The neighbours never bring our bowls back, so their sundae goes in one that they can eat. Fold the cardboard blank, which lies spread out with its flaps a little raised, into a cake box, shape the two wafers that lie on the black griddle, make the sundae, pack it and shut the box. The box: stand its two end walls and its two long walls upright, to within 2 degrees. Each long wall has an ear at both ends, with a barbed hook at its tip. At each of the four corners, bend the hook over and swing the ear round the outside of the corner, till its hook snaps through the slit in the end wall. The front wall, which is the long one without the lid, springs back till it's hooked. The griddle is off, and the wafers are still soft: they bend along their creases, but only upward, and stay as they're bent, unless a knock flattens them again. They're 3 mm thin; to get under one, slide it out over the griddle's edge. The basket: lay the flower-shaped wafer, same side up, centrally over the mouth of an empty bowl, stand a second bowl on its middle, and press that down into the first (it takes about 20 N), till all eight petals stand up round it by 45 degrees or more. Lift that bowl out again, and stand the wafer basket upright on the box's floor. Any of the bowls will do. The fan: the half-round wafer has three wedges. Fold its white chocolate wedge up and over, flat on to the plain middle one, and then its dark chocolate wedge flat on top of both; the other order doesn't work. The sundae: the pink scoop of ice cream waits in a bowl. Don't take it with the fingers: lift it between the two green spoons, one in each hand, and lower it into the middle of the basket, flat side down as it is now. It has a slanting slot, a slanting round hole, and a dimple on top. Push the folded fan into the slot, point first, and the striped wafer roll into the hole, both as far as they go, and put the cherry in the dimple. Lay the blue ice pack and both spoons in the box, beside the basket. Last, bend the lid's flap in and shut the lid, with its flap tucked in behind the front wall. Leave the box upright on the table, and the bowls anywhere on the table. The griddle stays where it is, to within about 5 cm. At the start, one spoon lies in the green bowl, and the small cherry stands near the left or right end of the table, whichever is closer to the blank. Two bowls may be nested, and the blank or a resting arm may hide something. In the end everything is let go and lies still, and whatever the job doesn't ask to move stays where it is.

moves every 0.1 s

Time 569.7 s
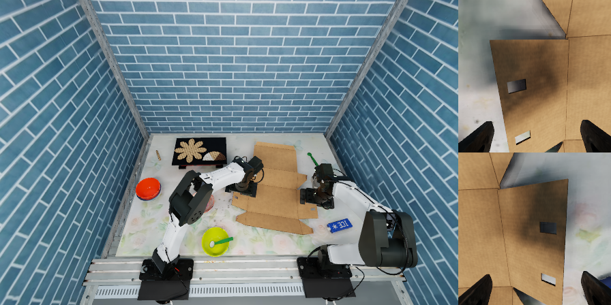C550 R595710350501598520599502484092 L517712365501599517598502481092

R500523488497502499500 L501512489
R500517491497502499500 L502510491
R500515493 L501511492
R501513495499501499500 L500511493
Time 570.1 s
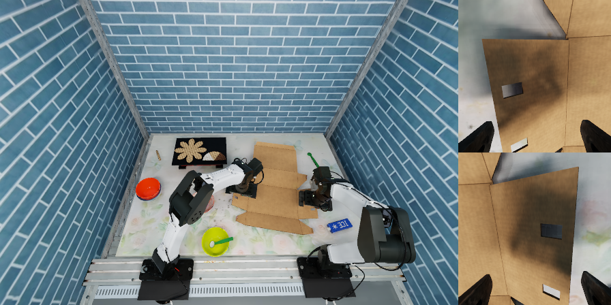C550 R595714350501598519599502483092 L518714365503598518598501482092

R501514494 L498514492498500500500
R501514492 L497516492
R502514493 L497516492
R502514493498501500500 L498514494
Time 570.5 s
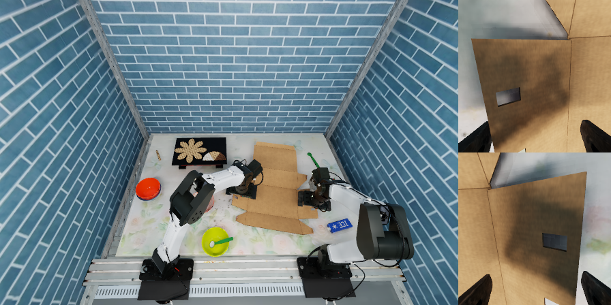C550 R595717351501598521599502484092 L518717365503598519598500482092

R502513492 L498512493
R501510490 L497510491497501501500
R501507490 L497508490497501501500
R501506489497501499500 L496507490497501501500
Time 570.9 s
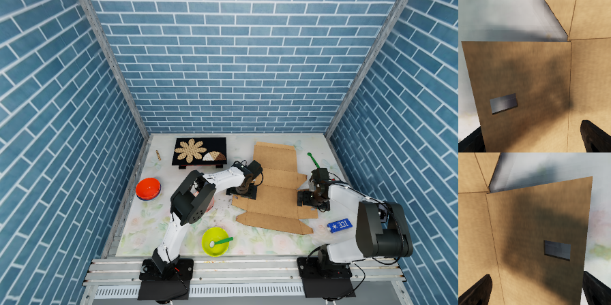C550 R595718352501598522599503484092 L519718366504598520598500482092

R502506488496501499500 L497506490497501501500
R502507487496501499500 L496505490497501502500
R502507487496501499500 L496504490497501502500
R501506487496501500500 L496504490497501502500
R501507486496501500500 L496504490497501502500
R501507486496501500500 L496504490497501502500
R501507486496501499500 L496504490497501502500
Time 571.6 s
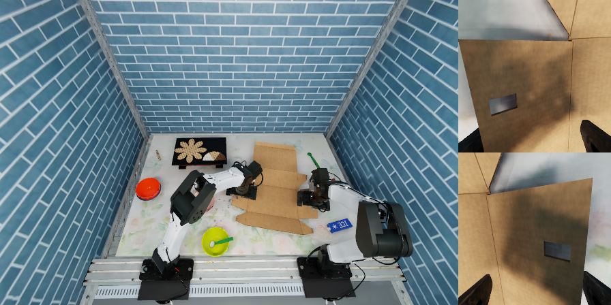C550 R595718352501598522599503484092 L519719365504598519598500482092

R501506487496501499500 L496504491497500502500
R501506487496501499500 L497502493
R502506487496501499500 L498500496
R502506487496501499500 L498500496
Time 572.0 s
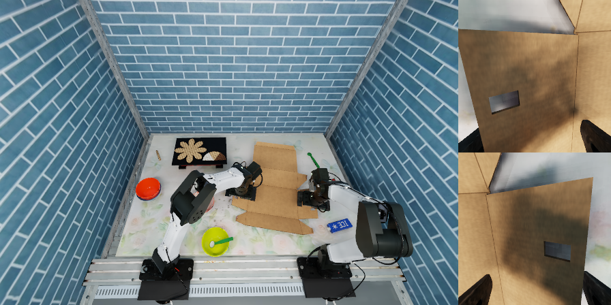C550 R595718352501598522599503484092 L518720365503598518598501482092

R502506487496501500500 L498500496
R501506487496501500500 L499500497
R501506487496501500500 L499500497
R501506487496501499500 L499500497
R501506487496501499500 L499500497
R502506487496501499500 L499500497
R502506487496501499500 L499500497
R502506487496501499500 L500500498
R501506487496501500500
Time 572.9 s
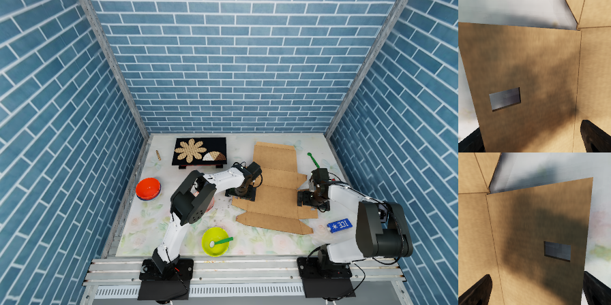C550 R595718352501598522599503484092 L517720364502599517598501482092

R501506487496501500500
R501506487496501500500
R496509484494500499500 L506496499500499499500
R491511482492500498500 L512493499500498498500
R489499488495500498487 L515487499501498498487
R488488495498500499487 L516483500501498498487
R494484498500502498493 L511486500501498499492
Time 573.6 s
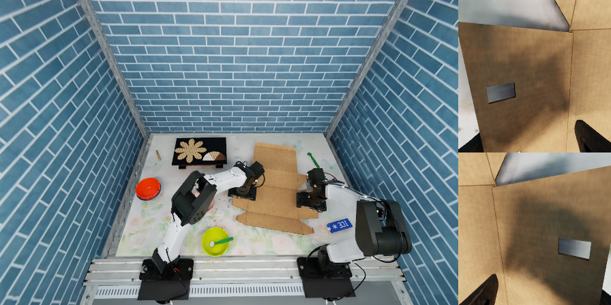C550 R593718351503598519599500485080 L519717363501599517599502484080

R490479500501501500487 L515484501501499498486
R487477498501501501487 L519481500502500497487
R482476497500501502473 L527477500502501495474
R478475499501501504480 L533475499502502494480
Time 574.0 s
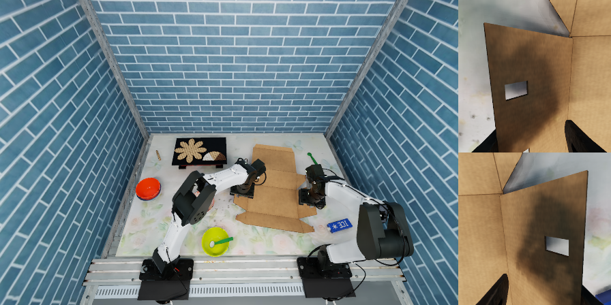C550 R591712353506598520599497485053 L518712363496599517599506486054

R478482498500501504464 L533481498502502494463
R480489496499501503473 L530490495501502495473
R482494495498500502485 L524497494500502497486
R483496495 L524500494499502497500
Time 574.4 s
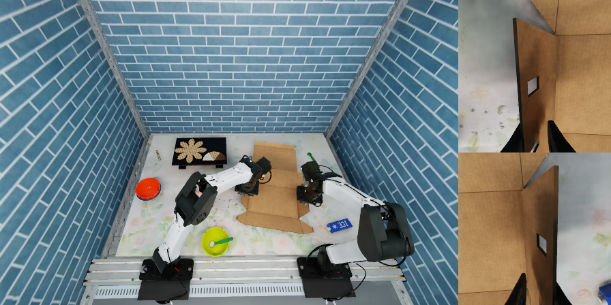C550 R587709353506598520599497485022 L522709363495598518599507486024

R486498495 L524501494499502496500
R489499496 L523501495499502495500
R491499496 L521501496500502494500
R492500496498500502487 L521501496500502494486
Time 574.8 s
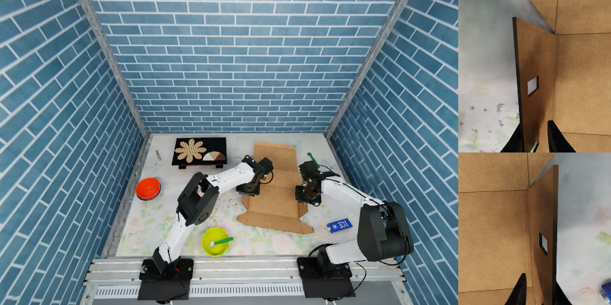C550 R586709353506598520599497485022 L522708363494598518599509486024

R492500496498500502487 L521501496500502494486
R492500496498500502493 L521501496500502494493
R492500496 L516503497500502495500
R492500496 L515504497499502496500
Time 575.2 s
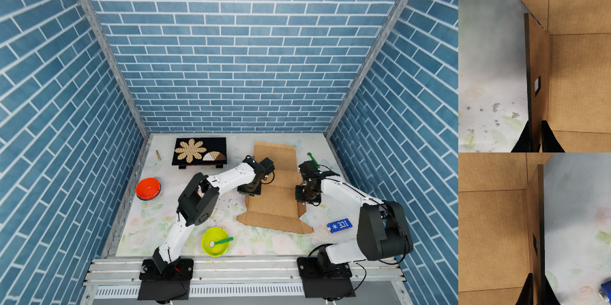C550 R586709353506598519599497485009 L524708363495598518599507486010

R492500496 L515503497499502496500
R492500496499500502491 L515504497499502496490
R492500496499500502491 L515503497499502496490
R497500495 L509505498
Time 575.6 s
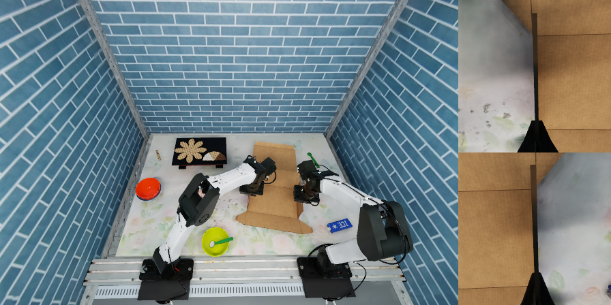C550 R583708354503598520599500486002 L528707362500598518599503485002

R502501494 L502506498
R502501494 L502506498
R502501495 L502506498
R502501495 L502506498
R502501494 L502506499
R502501495 L502506499
R502501495 L502506499
R502501494 L502506499
R502501494 L502506499
R502501495 L502506499
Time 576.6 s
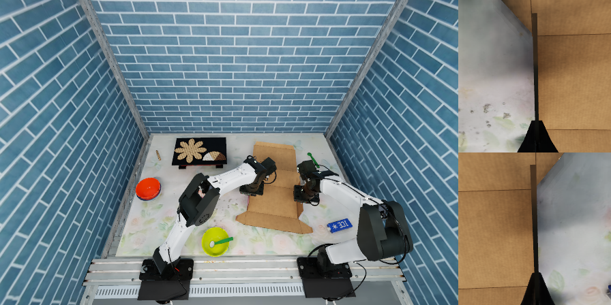C550 R583708354503598520599500486002 L528707362500598518599503485002

R502501495 L502505499
R502501495 L501505499
R502501495 L501506499
R502501495 L501505499
R502501495 L501505499
R502501495 L501505499
R501501495 L501505499
R501501496 L501506499
R501501496 L501505499
R501501497 L501505499
R501501497 L501505499
R501501497 L501505499
R501501497 L501505499
R501501497 L501505499
R501501497 L501505499
R501501497 L501505499
R501501497 L501505499
R501501497 L501505499
R501501497 L501505499
R501501497 L501505499
R502502494499501500528 L500503499
R504503490499501500528 L499499500
R503502492499500500520
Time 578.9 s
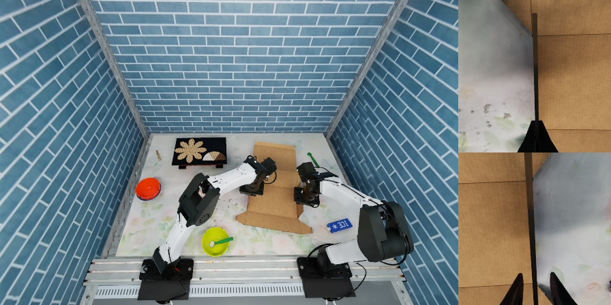C550 R584710351504598517599499484029 L528707362500598518599503485002

R502498499
R500482507503499501500
R500467510505499501500
R499455514506499501500
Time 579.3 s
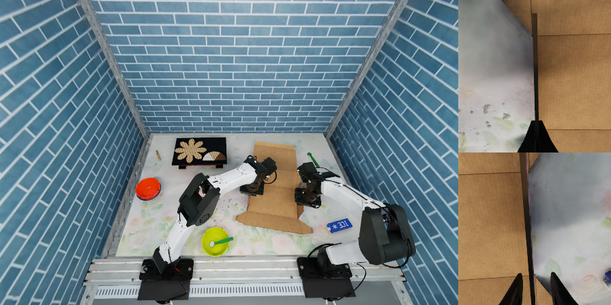C550 R584706350504599516599499484030 L528707362500598518599503485002

R504452519505499505500
R509457519502499508500
R516469524501498515500
R519479529501497520500
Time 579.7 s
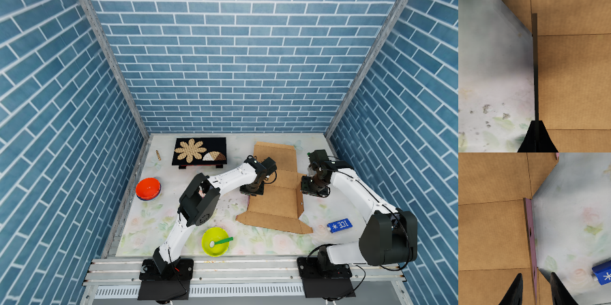C550 R588693356496598520597508479030 L528707362500598518599503485002

R519487534502495524500
R517488539504493526500
R507488531506491520500
R506488533508491521500
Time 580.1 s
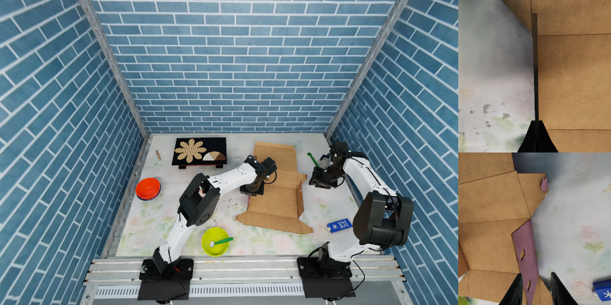C550 R595691365476595520593528477030 L528707362500598518599503485002

R507488535509492523500
R511491543509494526500
R514496546509495527500
R508500545510494528500
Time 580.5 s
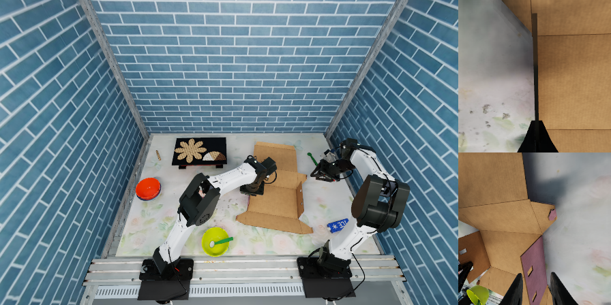C550 R600691377455586523584550478030 L528707362500598518599503485002

R505502545510494529500
R503505545511495530500
R502508546511497530500
R499503532510497523500
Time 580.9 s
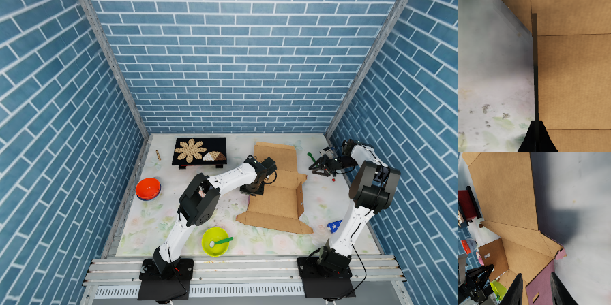C550 R601696389434571525568571481030 L528707362500598518599503484002

R499504532510498522500
R501503534510499524500
R503502531510499520500
R503508528508500520500
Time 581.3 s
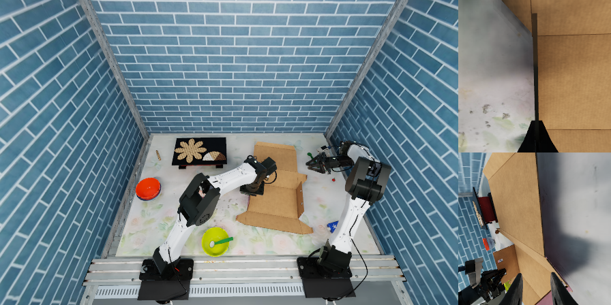C550 R601700398422557526554582484030 L528707362500598518599503484002

R501507523507500519500
R502504526509500519500
R502502519508500515500
R498502511506500510500
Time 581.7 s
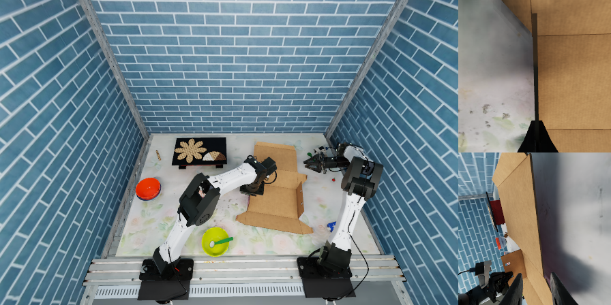C550 R601704404415545527543589485030 L528707362500598518599503484002

R496500508506500507500
R495501508506500504500
R495504508505500504500
R493506507504500503500
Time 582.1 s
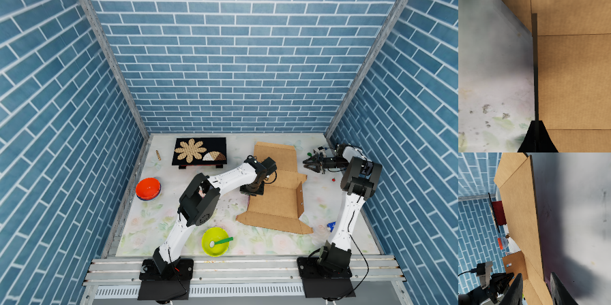C550 R600705405415544528541590486030 L528707362500598518599503484002

R493506507504500503500
R493507507504500503500
R495505507504500503500
R497502507505500503500
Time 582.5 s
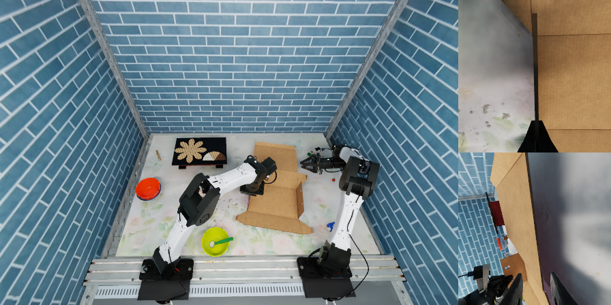C550 R597707406414544527541590485030 L528707362500598518599503484002

R499501505505500503500
R500501504504500503500
R500500504504500503500
R500499504504500503500
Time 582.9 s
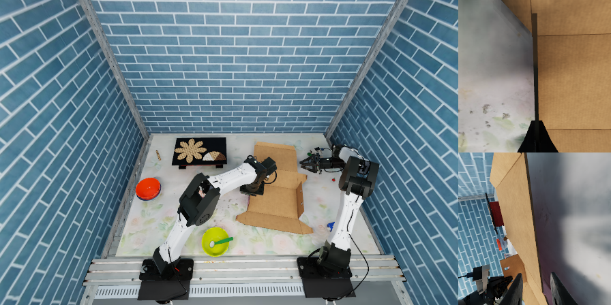C550 R597707406415544528542590485030 L528707362500598518599503484002

R500499504505500503500
R500499504505500503500
R500499503504499503500
R500498504504499503500
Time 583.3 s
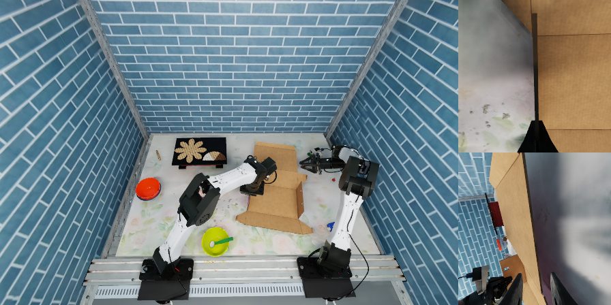C550 R597708406415544528541590485030 L528707362500598518599503484002

R500498504505499503500
R500498504505499503500
R501498504505499503500
R501498504505499503500
R501498505505499503500
R501498505505499503500
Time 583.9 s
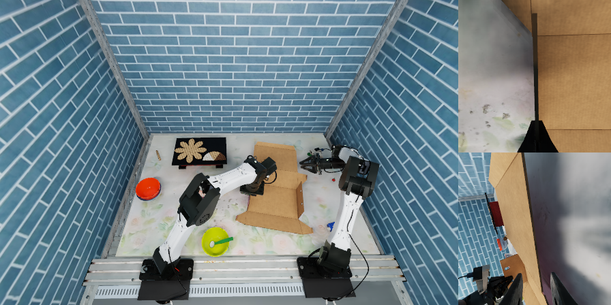C550 R597707406414544527541590484030 L528707362500598518599503484002

R501498505506499503500
R501498505506499503500
R501499505505499503500
R501499505505499503500
R501499505505499503500
R501499505505499503500
R501499504505499503500
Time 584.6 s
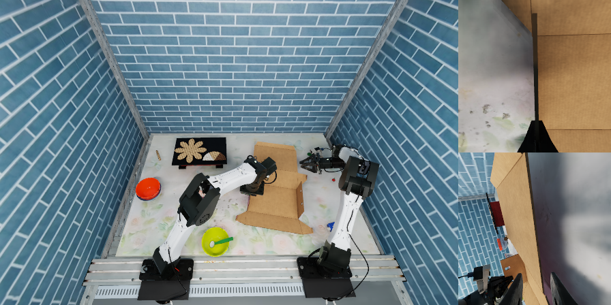C550 R597707406414543528541590486030 L528707362500598518599503484002

R501500503505500503500
R500500503504500502500
R501500502504500502500
R501500502503500502500
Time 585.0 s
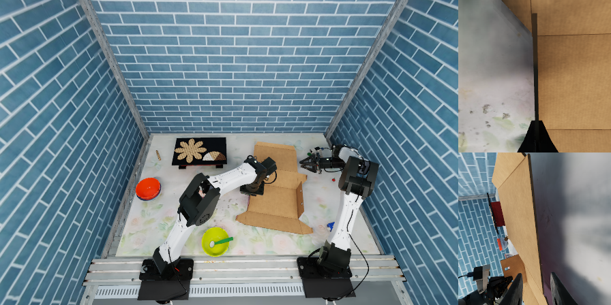C550 R597707406414543528541590487030 L528707362500598518599503484002

R500500501503500502500
R500500502503500502500
R494499505504500503500
R487499508506500503500
R482501509505500503500
R479501511505500503500
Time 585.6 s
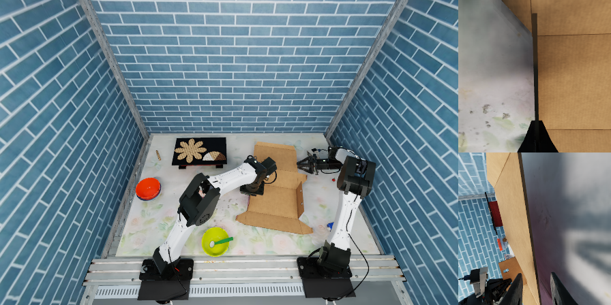C550 R593710407413542527540591486030 L528707362500598518599503484002

R481497513506501502500
R483495514507501502500
R490491512507502501500
R497486512508501500500
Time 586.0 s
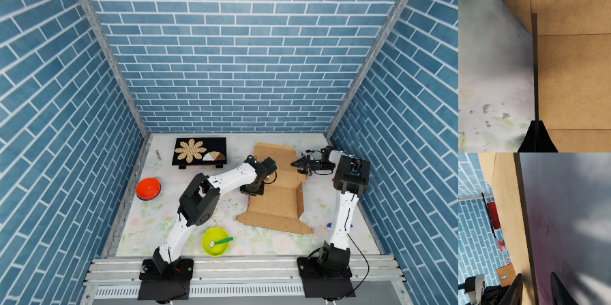C550 R587714408413541527538591485030 L528707362500598518599503484002

R501488508506501500500
R503492506504501499500
R501482501512499497500
R499472496520496494500
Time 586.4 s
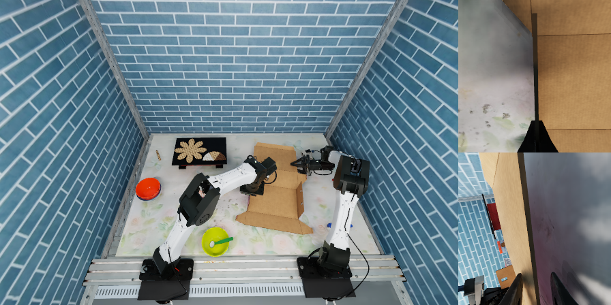C550 R587714408413541528538591486030 L528707362500598518599503484002

R498462491527494492500
R498454493533493489500
R499455493536493488500
R499459491536493487500
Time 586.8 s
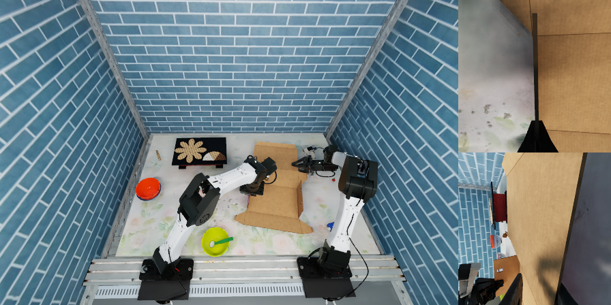C550 R585706403415541532545589504030 L528707362500598518598503483002

R499463488535493487500
R500467486534493487500
R501471484533493487500 L502500501
R502475483532493487500 L503500501
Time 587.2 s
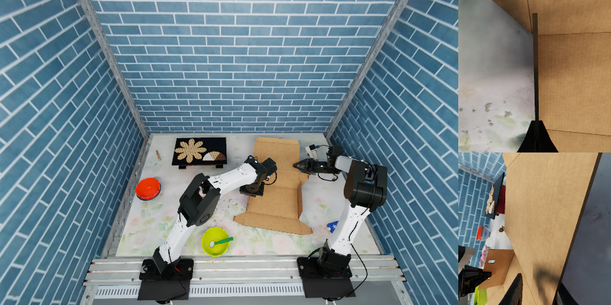C550 R584698395418542538555577532030 L528707361499599517598505482002

R503478481532494487500 L503500502501498498499
R503480480531494487500 L503500503502498498499
R501482480531494486500 L504500505502497497499
R500484480530493486500 L504500506502497497499
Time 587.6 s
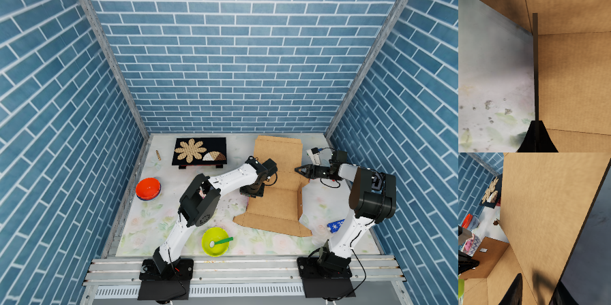C550 R584696388420542544560563550030 L527707360498599516598505480002

R500487480530493485500 L504500506502496497499
R499489480529493485500 L504500507502496497499
R498491480528492485500 L504500507503496497499
R498491481529492484500 L504500507503496496499
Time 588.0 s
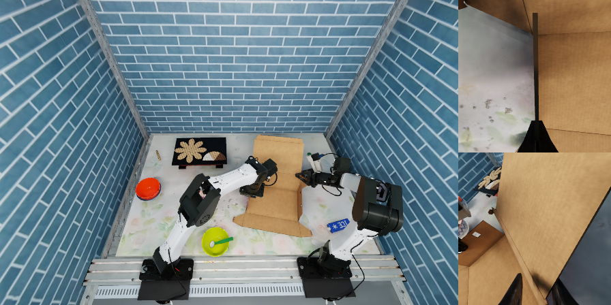C550 R583695380424542550564538567030 L527707359497599515598506480002

R497491480523493488500 L505500508503496496499
R495492478517495492500 L505500507503496496499
R493492476511495497500 L505500508503496496499
R491493473507495500500 L506500509503496496499
